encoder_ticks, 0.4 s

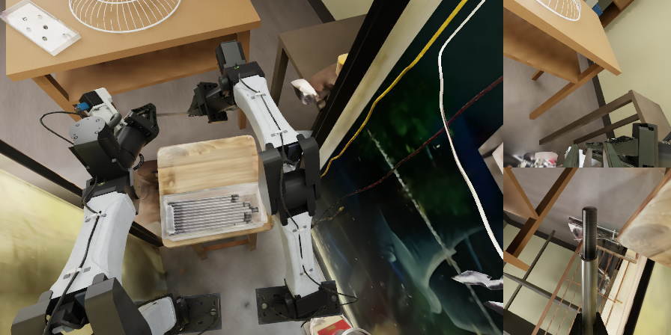R joints 14 134 122 -54 -43 90, 494 90 137, 13 74 -66, -88 -22 -42, 7. L joints 13 84 48 19 27 -39, 446 177 222, 94 -25 -25, 0 -70 71, 19. Camera 62 -5 732, 40 -8 -91, -9 -99 4
2206,3574,3441,1438,1557,3071,7,2200,3002,2596,2269,2357,1599,19

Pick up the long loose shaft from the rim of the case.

2207,3572,3435,1442,1564,3081,0,2203,3002,2584,2252,2384,1603,19
